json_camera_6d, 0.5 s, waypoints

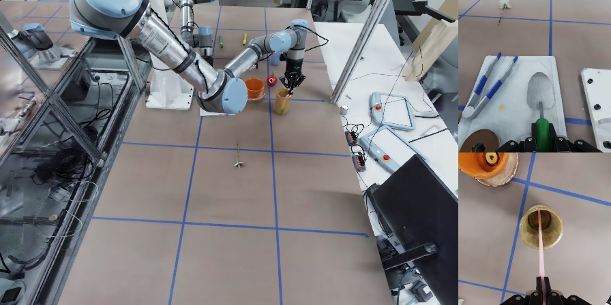R 314 -310 1207, 5 76 65, 98 -15 10, 7. L -130 -405 1447, 3 94 35, -100 4 -3, 21. Camera 1006, 0 -57 -82
{"right": {"position": [0.314, -0.310, 1.207], "rotation": [-0.174, -0.634, 0.754, 0.984, -0.148, 0.102], "gripper": 0.007}, "left": {"position": [-0.130, -0.405, 1.447], "rotation": [0.039, 0.347, -0.937, -0.999, 0.037, -0.027], "gripper": 0.021}}

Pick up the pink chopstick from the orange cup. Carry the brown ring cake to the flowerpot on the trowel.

{"right": {"position": [0.320, -0.325, 1.089], "rotation": [-0.180, -0.633, 0.753, 0.983, -0.154, 0.105], "gripper": 0.000}, "left": {"position": [-0.130, -0.406, 1.447], "rotation": [0.039, 0.347, -0.937, -0.999, 0.037, -0.028], "gripper": 0.000}}
